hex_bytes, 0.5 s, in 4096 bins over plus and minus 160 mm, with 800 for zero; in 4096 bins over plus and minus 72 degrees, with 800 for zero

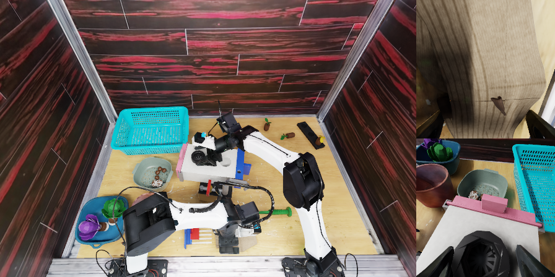R -47 728 501, -83 55 -7, -10 -3 99, 71. L 65 868 227, 7 100 1, 4 0 -100, 94. Camera 882, -1 78 63, 100 1 0

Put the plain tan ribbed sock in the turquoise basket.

81180B7FE7F480C7FB3FE8067FF7FF80380A802E96
